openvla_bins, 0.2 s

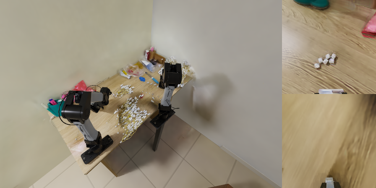R 225 -58 1142, 17 26 95, 93 26 -24, 9. L -380 106 930, -73 30 62, 27 -71 66, 24. Camera 829, 0 -66 -75

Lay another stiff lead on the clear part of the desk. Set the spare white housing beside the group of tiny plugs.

128 128 128 128 128 128 8 128 128 128 128 128 128 49
